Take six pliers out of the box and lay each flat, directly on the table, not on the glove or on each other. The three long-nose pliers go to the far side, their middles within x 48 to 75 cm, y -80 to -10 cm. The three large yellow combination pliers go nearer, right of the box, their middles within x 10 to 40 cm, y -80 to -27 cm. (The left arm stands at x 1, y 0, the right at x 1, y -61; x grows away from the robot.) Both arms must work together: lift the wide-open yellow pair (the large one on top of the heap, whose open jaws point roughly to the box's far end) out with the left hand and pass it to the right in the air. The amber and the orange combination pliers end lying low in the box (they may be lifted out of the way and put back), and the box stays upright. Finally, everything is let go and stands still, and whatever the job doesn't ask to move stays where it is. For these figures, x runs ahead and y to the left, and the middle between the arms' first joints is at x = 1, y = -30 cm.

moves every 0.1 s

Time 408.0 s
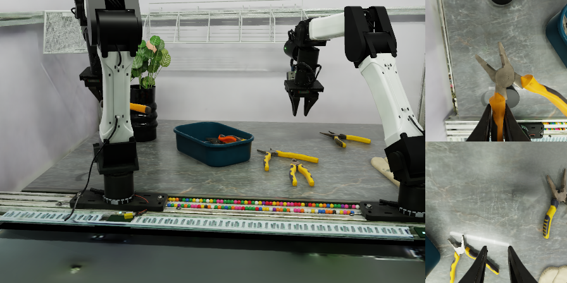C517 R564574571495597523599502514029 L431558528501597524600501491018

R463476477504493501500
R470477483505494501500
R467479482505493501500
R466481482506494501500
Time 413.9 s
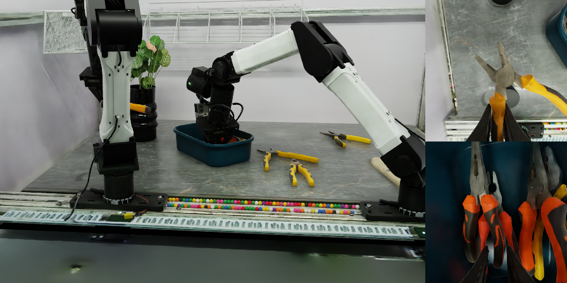C517 R500593540486594530590500544026 L431558528501597524600501491018

R502509501
R503507500
R503507500
R503507500
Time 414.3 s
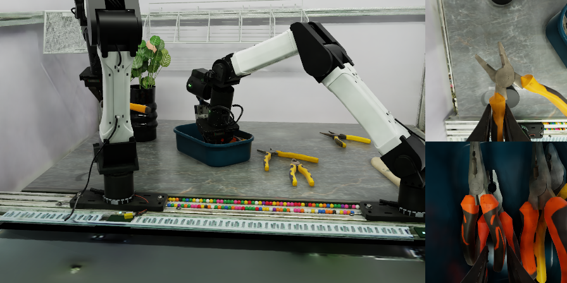C517 R500594540486594530590500544026 L431558528501597524600501491018

R503504500
R502502501
R502502500
R502501500
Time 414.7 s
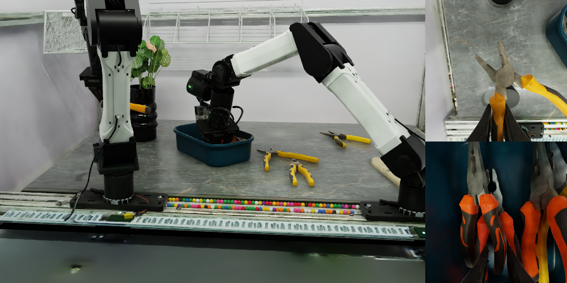C517 R500595540485594531590500543025 L431558528501597524600501491018

R502501499
R502501500
R502501499
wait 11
R501499499499500500475
R501499499499500500475
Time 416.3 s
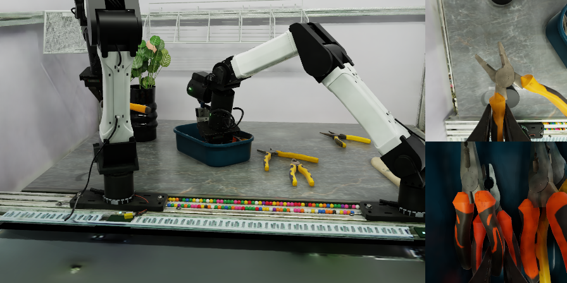C517 R501596540487594531590499543015 L431558528501597524600501491018

R497496501500499501486
R496497500500499502486
R496496500500499502486
R497497500
R497497500
R497490500
R497483500
R497468500
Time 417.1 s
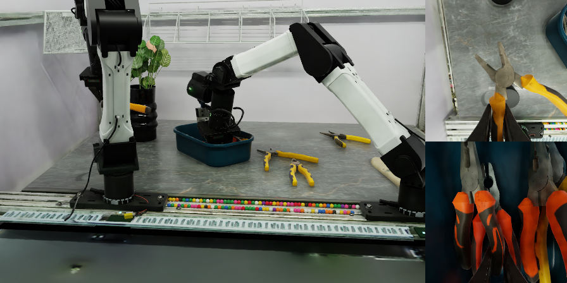C517 R501595539488595529590498543015 L431558528501597524600501491018

R496454502501500503490
R493439505503500505490
R491427508506500507490
R491420508507500507490
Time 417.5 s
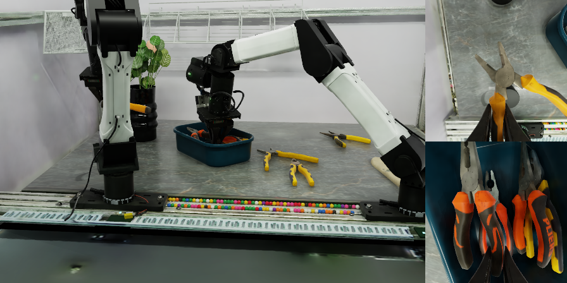C517 R501583538488596527590499543015 L431558528501597524600501491018

R494417507507500507490
R496437506506500506490
R499466504504500503490
R502493501
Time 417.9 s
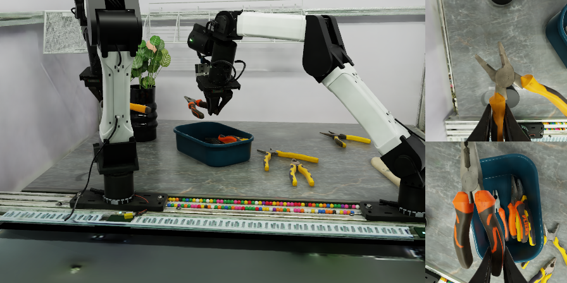C517 R500566539483594530590502543015 L431558528501597524600501491018

R500498502
R495496507503500502490
R492495509504500503490
R492495509505500503490
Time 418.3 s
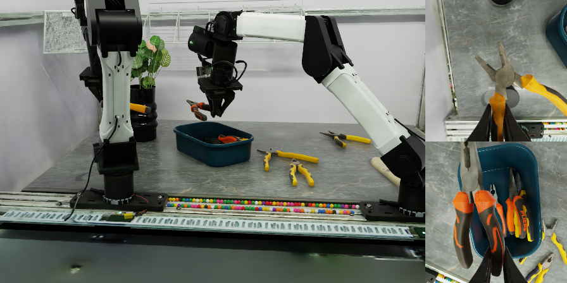C517 R501566538486595529590501543015 L431558528501597524600501491018

R492494508505500503490
R494494507504500503490
R497494506503501502490
R498495505503501501490
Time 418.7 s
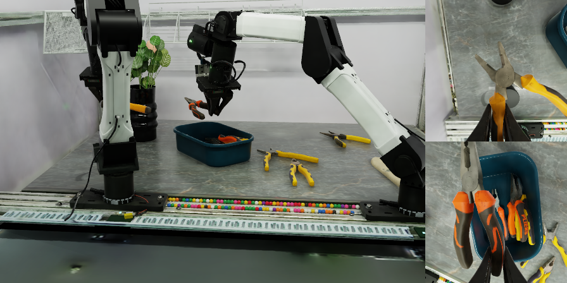C517 R500565539483594531590502543015 L431558528501597524600501491018

R499497503
hold
R501502500
R501502499
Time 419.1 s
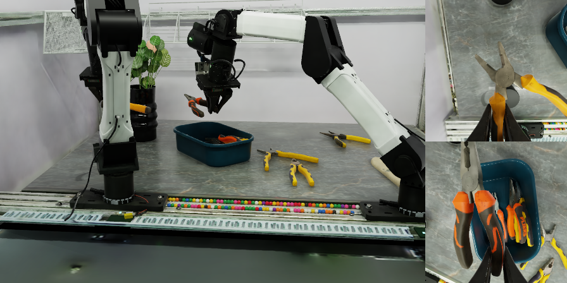C517 R499564540483593533590501543015 L431558528501597524600501491018

R501502499
R501502499
R501502499
R501502499
R501502499
R501502499
R501502499
R501502499
R501502499
R501502499
R514504507498503501490
R526505515496506502490
R534502519496507504490
R538484527499509509490
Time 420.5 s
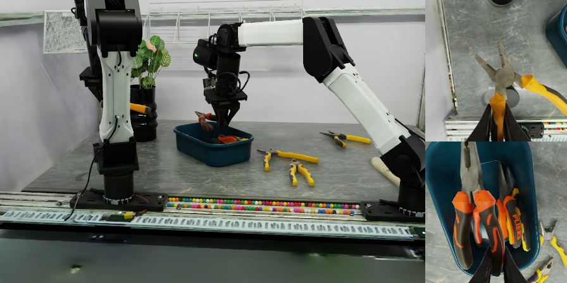C517 R506575542490596527592498539015 L431558528501597524600501491018

R535471529502509513490
R530465527503508514490
R515465517504504513490
R516472516502503512490
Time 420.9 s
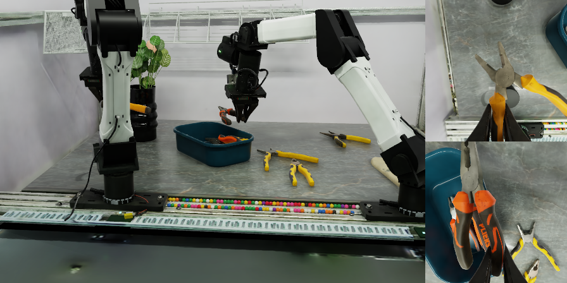C517 R520574552489596527596504526015 L431558528501597524600501491018

R520478515500504511490
R526481517499505510490
R532479521500506510490
R535477524501507510490
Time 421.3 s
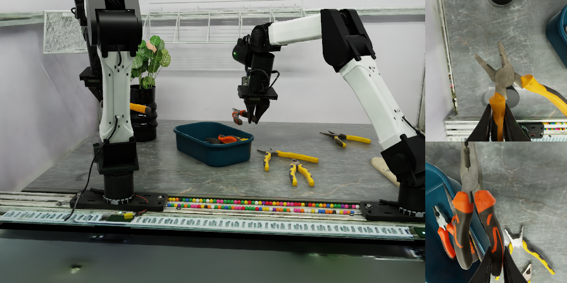C517 R530576558487596524598509517015 L431558528501597524600501491018

R532476522501506511490
R530475521501505511490
R529476520501504511490
R529478520501504510490
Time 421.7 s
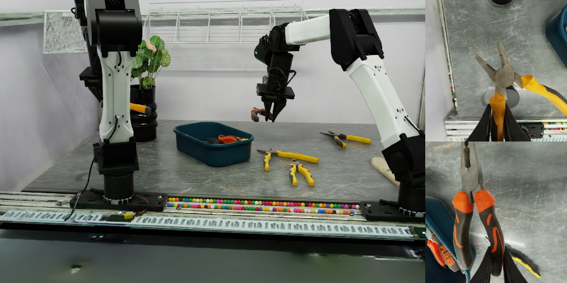C517 R542576566485596522599514506015 L431558528501597524600501491018

R518478514501502509490
R518479515501502509490
R519481517500503509490
R523486519499504509490
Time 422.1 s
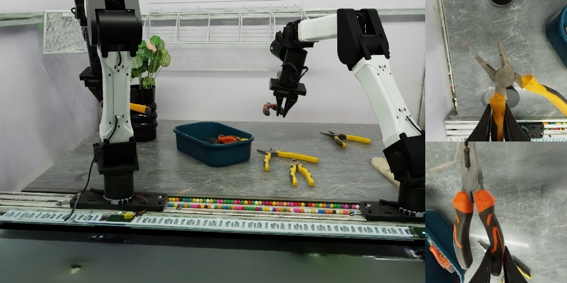C517 R551573572482595524598519499015 L431558528501597524600501491018

R530496521497505508490
R533506520496505507490
R526508515496503506490
R519515512497500506490
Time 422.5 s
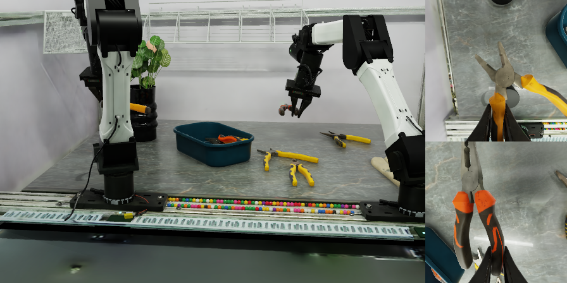C517 R563577579482596523597521488015 L431558528501597524600501491018

R513519511498498506490
R504512508500496506490
R503518509501496505490
R503522507501496505490
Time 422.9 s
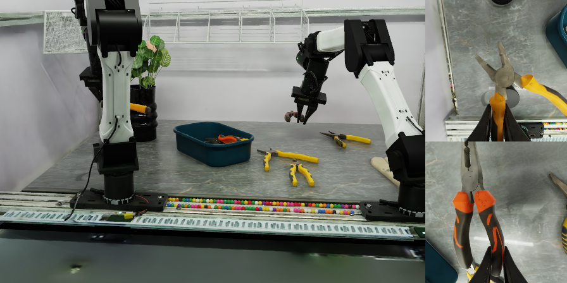C517 R567583582481596522597522487015 L431558528501597524600501491018

R502523507501496505490
R502523507501496505490
R501519507501497505490
R498514506502497505490
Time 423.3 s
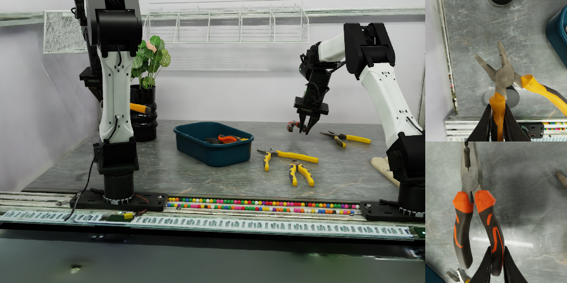C517 R570591583481596521597522487015 L431558528501597524600501491018

R497510505502497505490
R496505504502496505490
R495504503501497505490
R496505503501497504490
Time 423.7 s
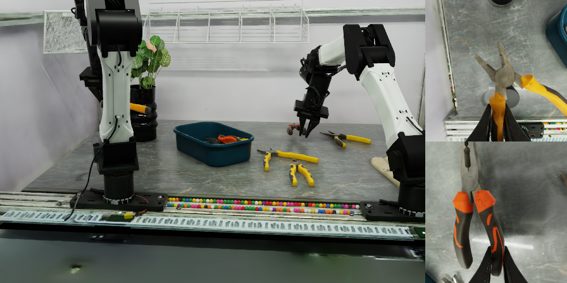C517 R570593584480596522597523488015 L431558528501597524600501491018

R496508501500497504490
R496511500500497504490
R496510499500497504490
R496507500500497504490
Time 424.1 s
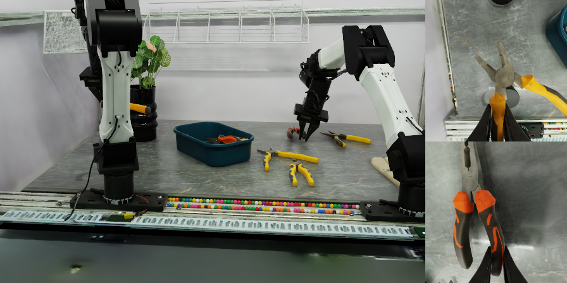C517 R570596583480596522597523488015 L431558528501597524600501491018

R496502501500497504490
R496499502501497504490
R496498501501497504490
R496498502501497504490
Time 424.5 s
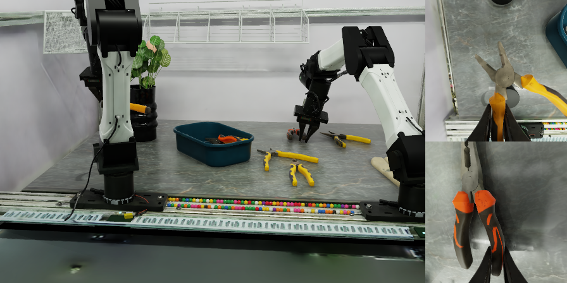C517 R570597584480596522597523488015 L431558528501597524600501491018

R496498501501497504490
R496498500500498504490
R497498500500499503490
R498499499
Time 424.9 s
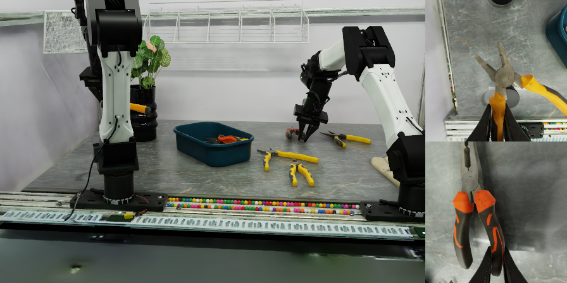C517 R569597584477595522596526490015 L431558528501597524600501491018

hold
hold
hold
hold
hold
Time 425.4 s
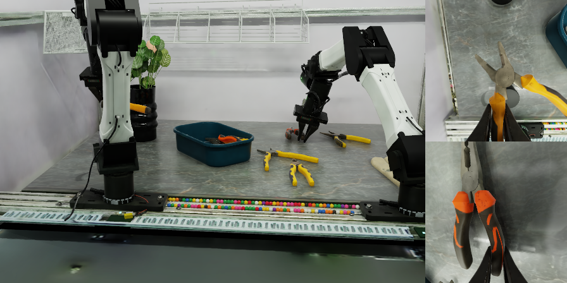C517 R569597584476595521596526490015 L431558528501597524600501491018

R500498500500500500516
R500498501500500500516
R500498501500500500514
R504500499
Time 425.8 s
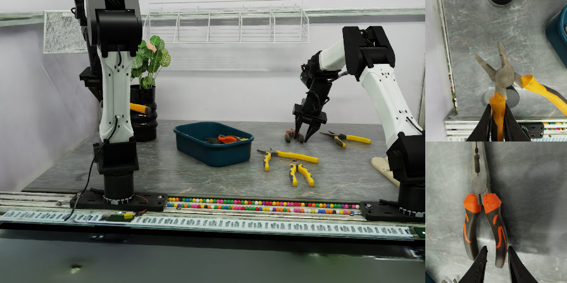C517 R568596584474594522595529491029 L431558528501597524600501491018

R505500498
R505500498
R505499498
R504498498
R505492499
